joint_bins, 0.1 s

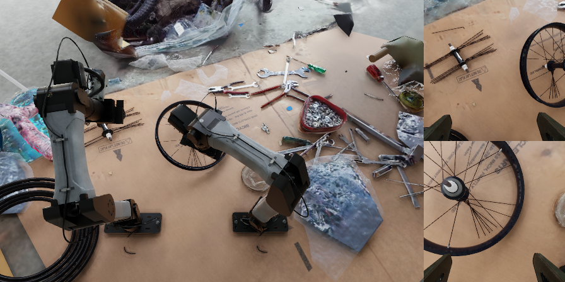R joints 51 87 81 -74 16 74, 226 -28 188, 33 -4 -94, -41 -91 -11, 91. L joints 12 77 99 -85 7 11, 272 268 306, 46 -2 -89, -2 -100 1, 92. Camera -159 -39 926, 48 -2 -88, -1 -100 1

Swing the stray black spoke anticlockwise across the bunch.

127 128 129 127 127 127 255 128 128 128 128 128 128 255
